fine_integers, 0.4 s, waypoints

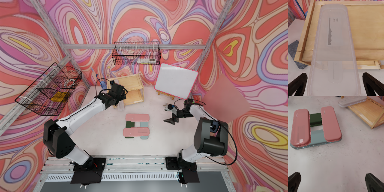R 297 -232 129, 19 81 -55, 97 -24 -1, 92. L 428 154 228, 76 20 -62, 25 -97 -1, 92. Camera -50 -58 795, 63 -1 -77, -1 -100 0
29665,-23193,12918,-18457,-14383,-9855,9190,42839,15398,22783,-27036,-3447,-13064,9229

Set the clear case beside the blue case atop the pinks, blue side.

27397,-24357,13705,-18037,-14557,-9709,9300,43462,15524,23262,-26909,-3504,-13480,9290
